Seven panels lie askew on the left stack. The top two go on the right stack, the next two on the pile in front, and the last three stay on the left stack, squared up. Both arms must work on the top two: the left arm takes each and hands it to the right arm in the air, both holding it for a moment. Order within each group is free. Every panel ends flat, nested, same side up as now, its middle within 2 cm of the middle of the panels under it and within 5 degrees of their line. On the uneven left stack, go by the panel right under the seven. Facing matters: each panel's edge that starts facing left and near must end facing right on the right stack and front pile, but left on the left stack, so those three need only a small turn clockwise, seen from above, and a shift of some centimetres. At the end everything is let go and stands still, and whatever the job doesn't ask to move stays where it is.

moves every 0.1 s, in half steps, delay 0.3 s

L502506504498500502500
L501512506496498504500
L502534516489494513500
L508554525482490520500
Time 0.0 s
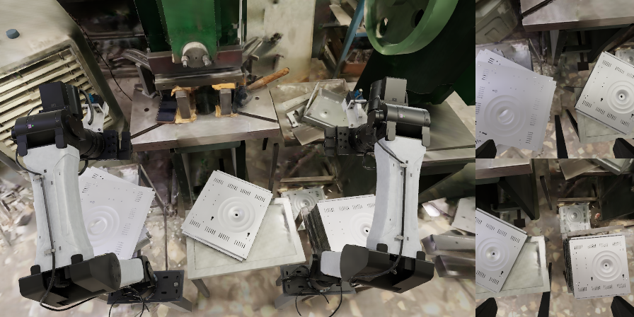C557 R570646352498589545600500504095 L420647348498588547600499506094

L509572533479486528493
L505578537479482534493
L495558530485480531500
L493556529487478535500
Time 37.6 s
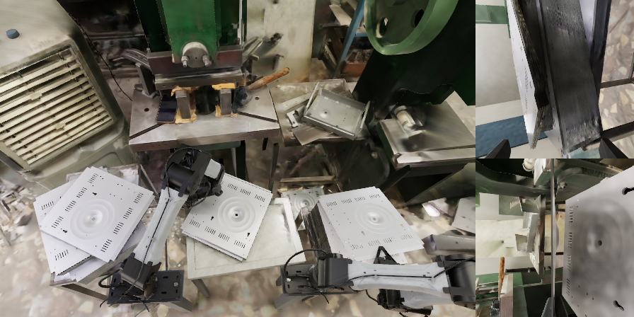C557 R629745314523528593508595469002 L430738353406533490532594504072

R480466504529500507499
R480466504529498507499
R480466504529498507499
R480466504529498507499
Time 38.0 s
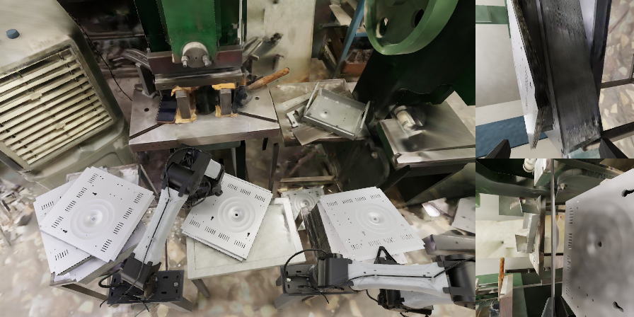C557 R630745314523528593508595469002 L429738353406532490532595504072

R482466504530500505499
R484464504530500503499
R484464504530500503499
R484464504530500505499
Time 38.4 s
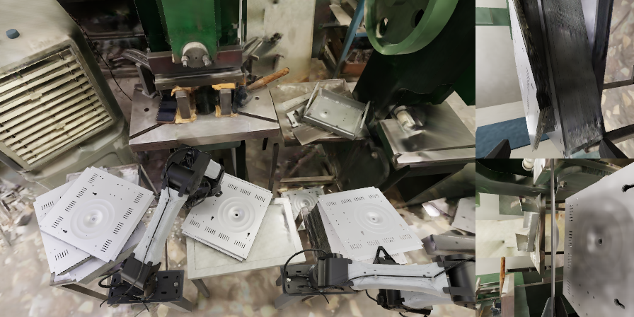C557 R629746314522529593506595469002 L429737353406532491531595503072

R482466504529500507499
R480466504529500507499
R480466504529500507499
R478468500531500507499 L492500499
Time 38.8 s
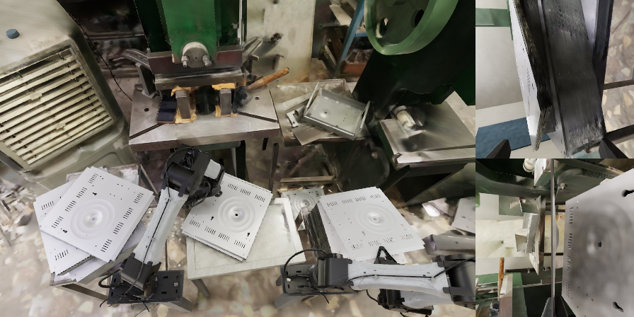C557 R630745314523528593508595469002 L429737353405531491531595503072

R476472498531502507499 L484502500
R471480487535504511499 L462502500502498498500
R467486483537508514499 L441504505506498497500
R468490481537508514499 L425504507511498495500
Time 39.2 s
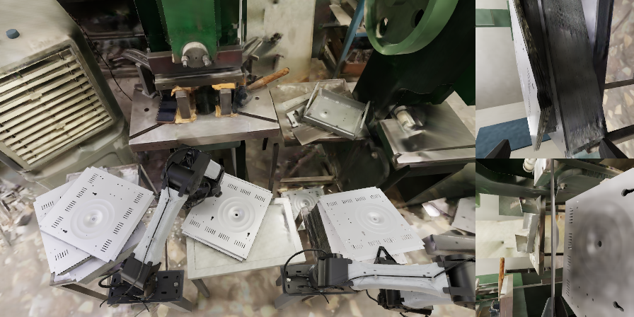C557 R629745314523528593507595469002 L428737353405530491530595500072

R467488485537508514499 L420502517515500493500
R468480495537506512499 L445498529519502494500
R470480499535506509499 L457500534519504494500
R476480502533508507499 L461504534518506496500
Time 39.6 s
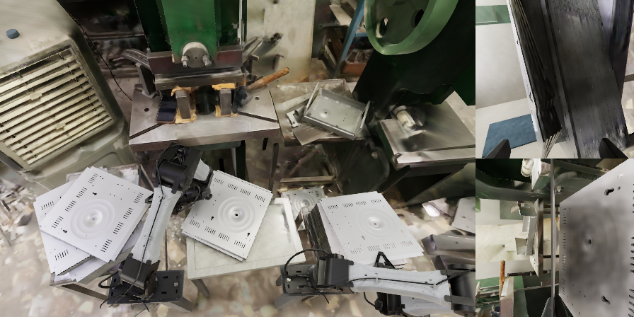C557 R628750309525528593504595470002 L416738348405529486530595496072

R476488502527508509499 L469504529516506498479
R478496502521506508499 L477504528516504498479
R482506500508504505514 L489510529518502496484
R480518498496504504513 L500518524519500494495
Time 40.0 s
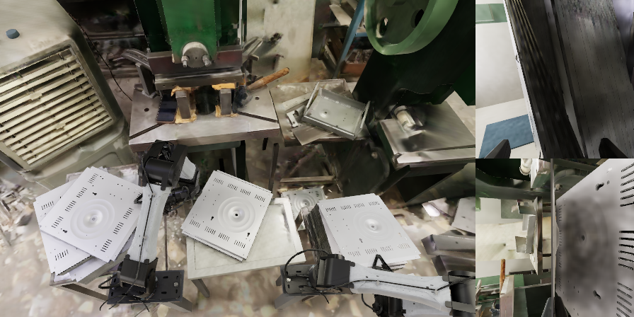C557 R627752309525526593503596472002 L409739348406530486531595497063

R480532496478502502519 L506530517519496492500
R480546494466502501509 L509542509519492488500
R487550487460502500516 L522544502517490488500
R496550482458502496511 L534548499519490486500
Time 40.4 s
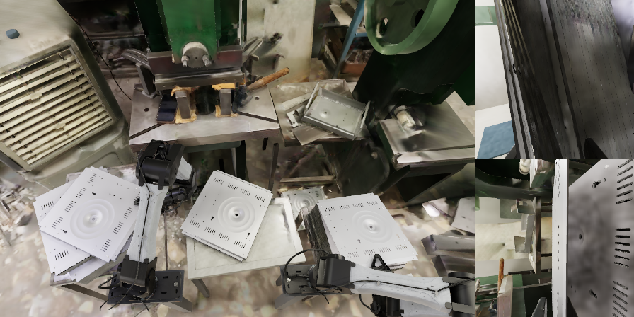C557 R626754308525530592505595468018 L407741350406531488532595498047

R503538468466502497506 L555546493519490488500
R506526460476504498500 L575546489519490488500
R507510450486504499500 L590546484519488486500
R505500444494504499500 L592548479522486484500
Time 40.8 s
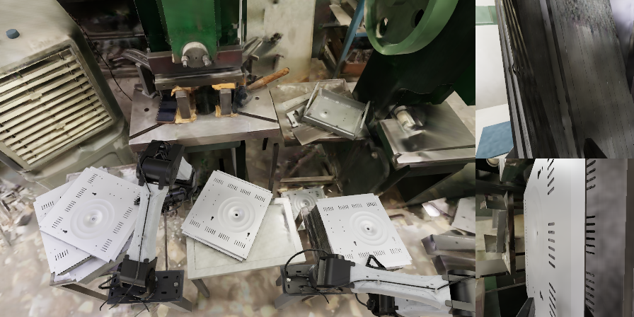C557 R624762307524548584505586449033 L408741349405530489531595499047

R497482451498502502500 L581548473520482482500
R485468468501498506500 L569546472520480484500
R474454496503492510500 L548532476515480485500
R465452513507492515500 L532518481511482489500
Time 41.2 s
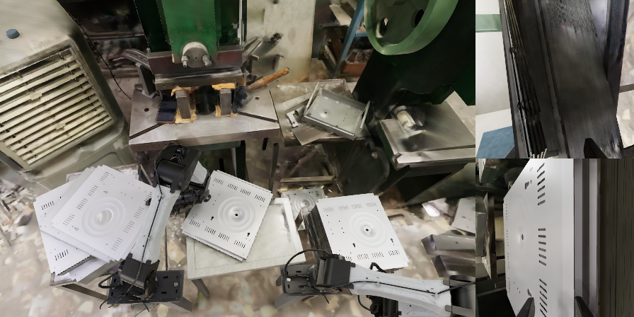C557 R628764299528554579507581442034 L420741349405530494530595500048

R462464519507494515500 L519510486509486491500
R462476517507496515500 L515502491507488493500
R466486515507498513500 L513496495507490495500
R471490513507498513500 L510490497507492495500
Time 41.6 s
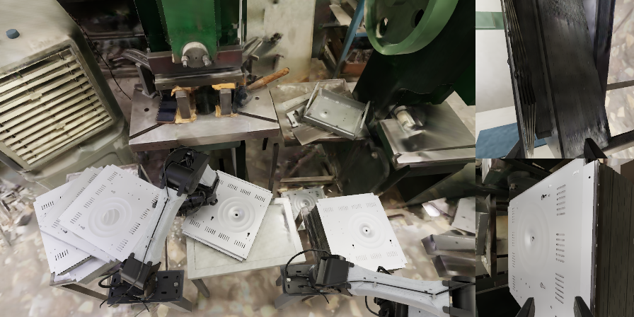C557 R629757297526555580509581442034 L424741347405530493530595501048

R477488510505498511500 L510484501506494497500
R479488510505498509500 L510482503506496497500
R481488508503498508500 L510478503506496497500
R481490508503500508500 L510476505506496497500
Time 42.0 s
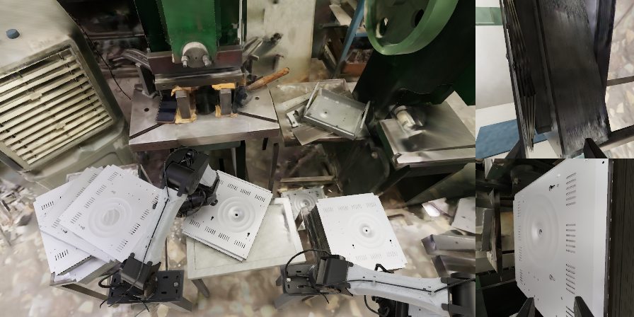C557 R626755299523554581507582443034 L425741346405530490531595501047

R479494506503500508500 L510478505509496495500
R479496506505500509500 L510484505509496495500
R482498504505500509500 L510488505509496495500
R482498504505502509500 L509490507509496495500
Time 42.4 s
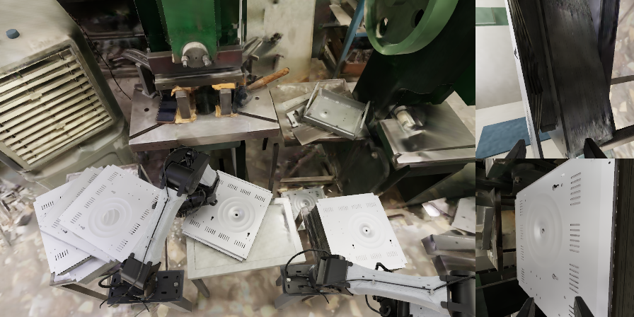C557 R626754299522555581508582443034 L425739346405530490530595500047

R484498504505502507500 L509490507509496495500
R484498504503502506500 L509490507509496495500
R484498504503502506500 L509490507509496495500
R484498504503502506500 L509490507509496495500
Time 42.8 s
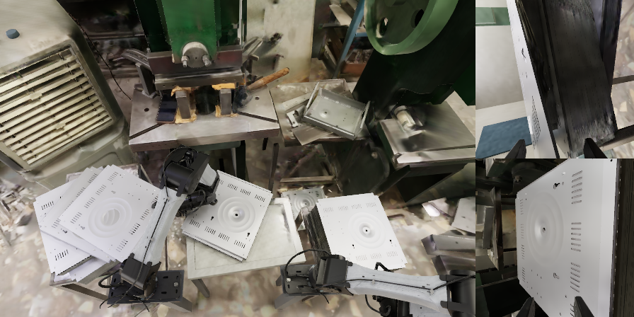C557 R626754299522555581508582443034 L425739346405530490530595500047

R486498503503502506500 L510492505509496495500
R488498503503502506500 L508496503506496497500
R486498503505502509500 L504500500
R486498503505502509500
R486498503503502508500
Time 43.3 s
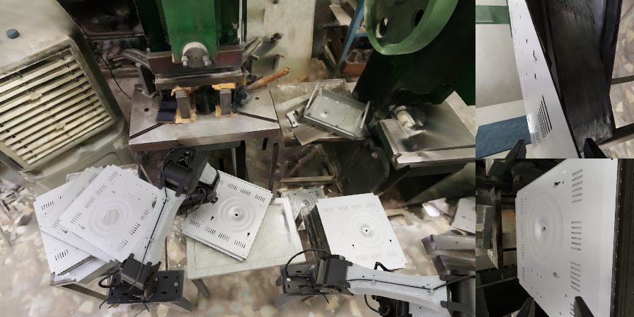C557 R626754299522555581508582443034 L426738347406532490532595503047

R486498503505502509500
R486498503505502509500
R486498503505502509500
R486498503505502509500
R484498504505502509500
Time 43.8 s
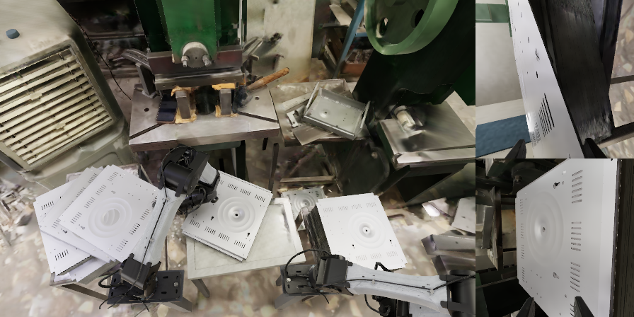C557 R626754299522555581508581443034 L426738346406532489532595504047

R486498503503502506500
R488498503504502504500
R490498503
R492498501
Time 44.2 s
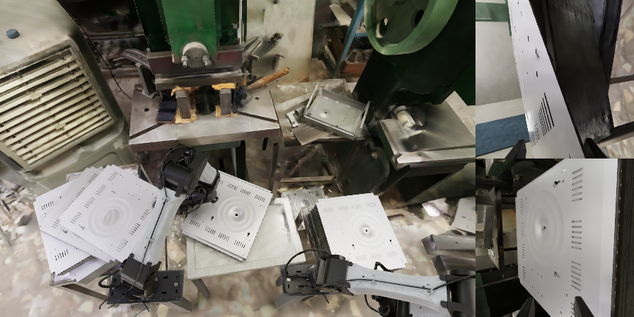C557 R625754300521555581507582443034 L426738346406532489532595504047

R492498501
R492498501
R492498501
R491496505504500504500 L496502504
R489494509504498504500 L491500507498502502500
R484488523505496507500 L483494512
R479482534505492507500 L476486516
R471474550505488509506 L476468516496504502485
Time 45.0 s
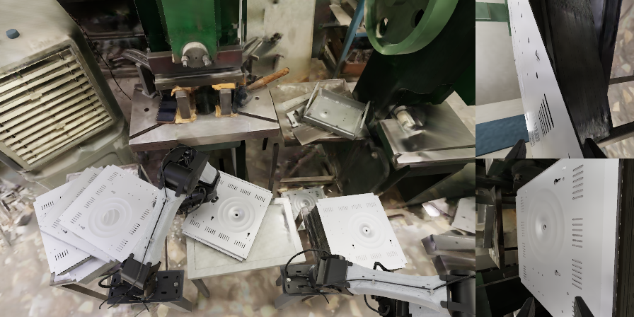C557 R625754300521554581506582443034 L426738347406533489532595505047

R466468559507488511506 L480448518496506502485
R462464567509486513507 L484422517496508504478
R461460571509486513500 L483404514493510507485
R475468550509492511500 L483420508493508509492
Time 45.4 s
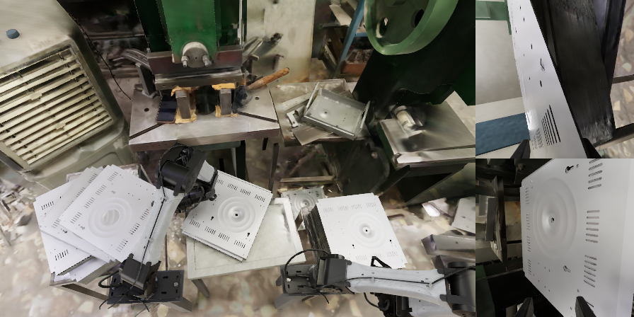C557 R621751306513554583508583444039 L424736348407533488533594505033

R478468546509492509500 L481418506489512511481
R478470546509492509500 L482412504487518513481
R471468550511492511500 L486412505491518511490
R469464555511490511508 L501424512506520503500
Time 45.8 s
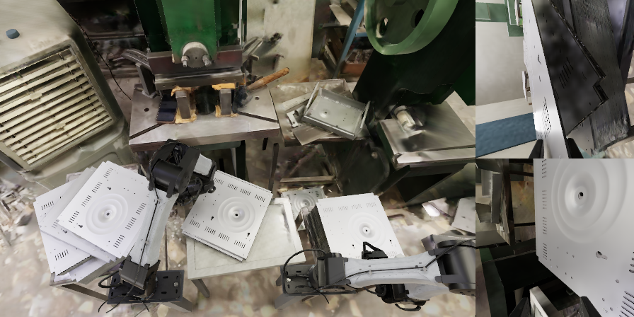C557 R615747315502554584509584446043 L424726350406533489533594504015

R467464553511490511508 L509424511508526503500
R473464552511490509500 L509418507501532506500
R471460556511488511500 L519410512503540506500
R466458559511488513500 L521402516503548508499
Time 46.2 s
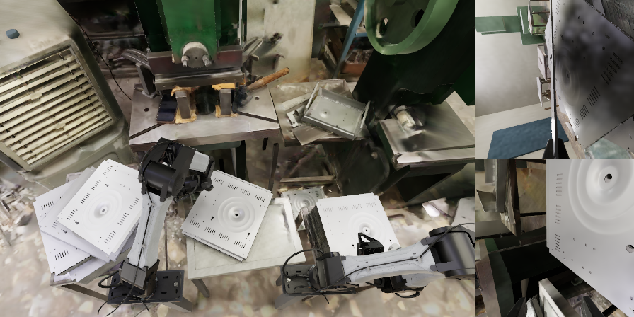C557 R610744322494553585509585448048 L422712349404527494528596496002

R469462551511490511500 L514410517501546512499
R465460553511490513508 L520408520503550512499
R463458555513488515508 L524406520507554513499
R469464547511490513500 L520420520507548515499
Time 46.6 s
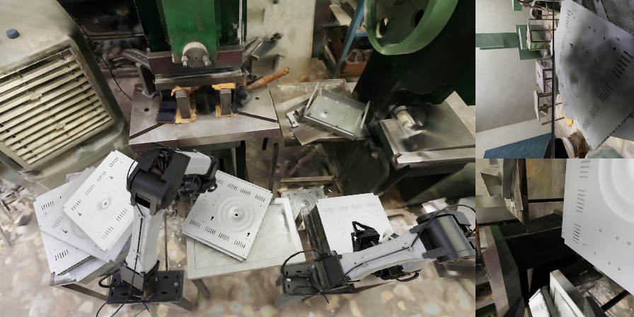C557 R605739331484551585511586450050 L426701348405532508532595497002

R467460551511488513500 L524414520511550515499
R463456553511488515500 L526412521512552517499
R468462545511490511500 L521426516512544519499
R465458549511488513508 L526418519516546518499
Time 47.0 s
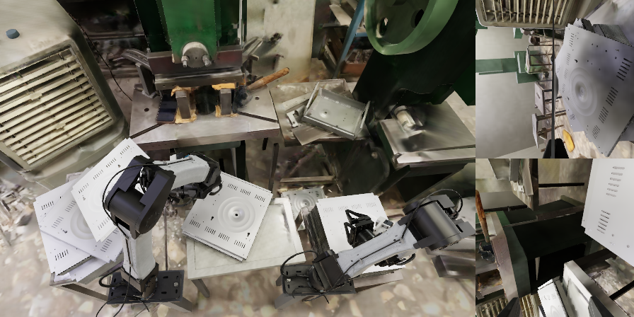C557 R599734339473548584510588453057 L431690348411535528535593495002

R461456551511488515508 L528416519518548518499
R468460543509490511500 L523428516518540518499
R465454547511488511500 L528422519523540516499
R463454551509488513500 L532422521523540516499
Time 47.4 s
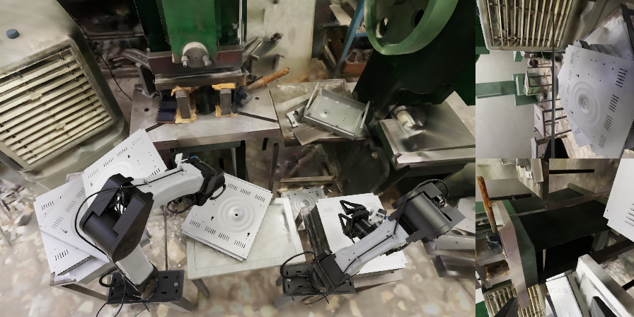C557 R593729347464544582509589456065 L435683346419538545537592489002

R468462541509490511500 L526432519522534518499
R463456547509486511500 L528426519525536512499
R465450551511486511500 L532428521525536510499
R474456544509490509500 L526436519523528510499
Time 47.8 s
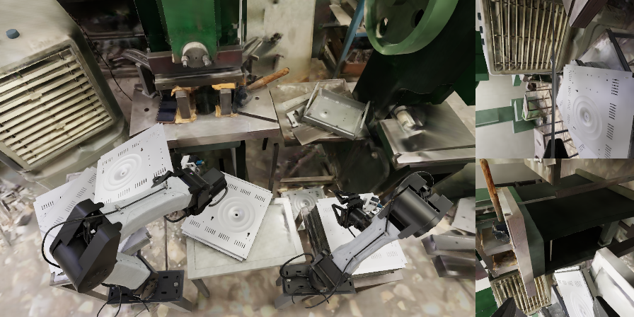C557 R586724354455541579509590458065 L440677346432539561538591484002

R467450551511486509500 L534434521524530502499
R465446553511488509500 L540438524522532498499
R472452546511488507500 L534448519520526498499
R467446549513488507500 L538444522521530492499
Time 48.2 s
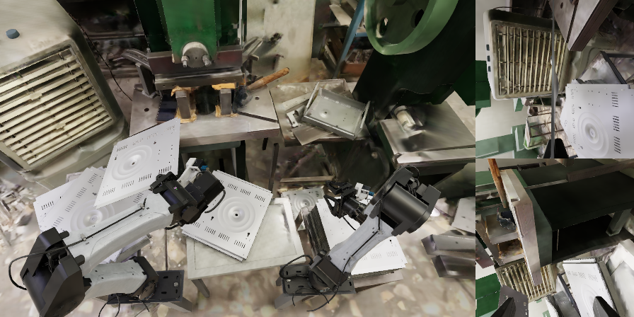C557 R580719360448538576508591460065 L444671346444538573535591479002

R467444553511488509500 L544444526521532488499
R472450546511488507500 L536450523521528488499
R467444549513486507500 L542444526524530484499
R467440551513486507500 L547442531526534480499
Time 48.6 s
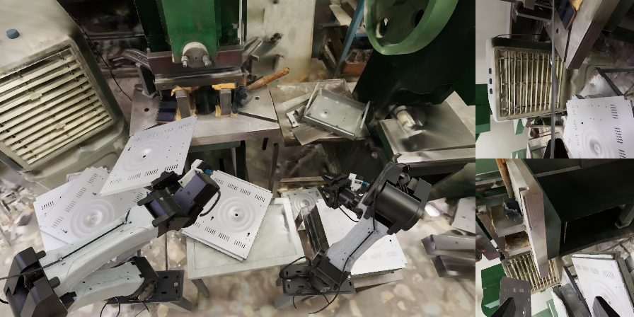C557 R574715365442535573507592461065 L449669346457540581533590473002

R470446543514488505500 L542446528526528480499
R463440547513486507500 L547440533528534477499
R463436549515486507500 L551432537532538475499
R472446542513490507500 L541432534532528475499
